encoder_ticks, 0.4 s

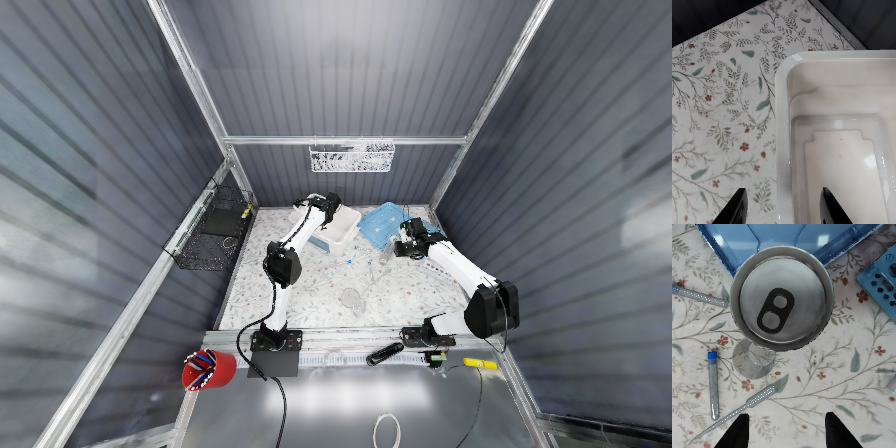R joints 13 81 63 -47 1 12, 324 -232 151, 40 8 -91, 3 -100 -7, 45. L joints -28 124 124 -80 -43 -79, 447 199 219, 44 54 -72, 81 -58 5, 43. Camera -121 68 902, 63 -1 -77, -2 -100 0
2194,2969,2760,1510,2061,2189,45,1732,3455,3457,1133,1558,1148,43

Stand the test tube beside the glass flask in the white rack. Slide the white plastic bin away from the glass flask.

2295,3122,2954,1299,2041,2290,29,1721,3528,3575,1022,1533,1090,43
